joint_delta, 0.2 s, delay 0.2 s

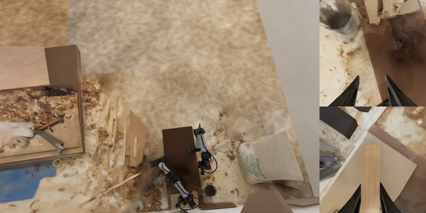R joints 19 134 112 -69 25 90, 452 -147 45, 13 -40 -91, -94 -34 1, 32. L joints -9 57 52 -58 11 19, 227 164 166, 42 -25 -87, -50 -86 1, 52. Camera 186 -283 2440, -31 11 -94, 33 94 0

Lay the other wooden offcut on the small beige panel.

R500506500500500500468 L500500500500500500501
